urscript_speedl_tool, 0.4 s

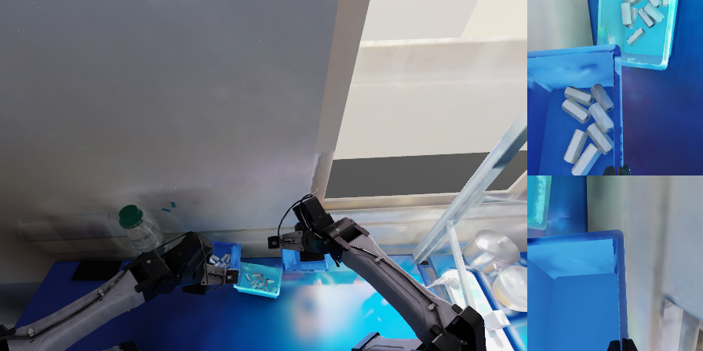R 97 683 395, -18 87 47, -5 -48 87, 3. L -167 718 325, 26 86 43, -9 47 -88, 3. Camera 892, -2 71 70, 100 2 0

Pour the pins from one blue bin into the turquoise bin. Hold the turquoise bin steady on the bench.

speedl(in_tool([-0.086, -0.056, 0.053, 0.35, 0.49, 0.43]), a=5) # right
rq_move(255) # right
speedl(in_tool([0.068, 0.005, 0.037, 0.36, -0.50, 0.39]), a=5) # left
rq_move(255) # left
